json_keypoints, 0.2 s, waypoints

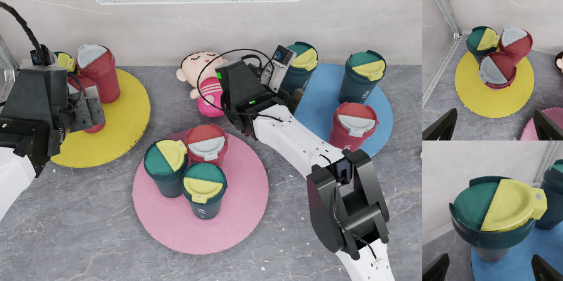R 589 -145 125, 73 -57 -39, -62 -79 0, 93. L 445 289 236, 72 19 -67, 27 -96 1, 93. Camera -4 -6 866, 51 3 -86, 1 -100 -2
{"right": {"points": [501.7, -76.6, 172.0, 623.5, -100.4, 125.5, 554.2, -189.0, 125.4]}, "left": {"points": [358.5, 266.3, 315.9, 459.9, 234.9, 236.3, 429.6, 344.1, 235.2]}}

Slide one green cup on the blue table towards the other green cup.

{"right": {"points": [503.2, -77.8, 173.1, 625.3, -101.2, 126.9, 555.8, -190.4, 126.9]}, "left": {"points": [358.6, 266.3, 316.1, 459.9, 234.8, 236.3, 429.6, 344.1, 235.3]}}
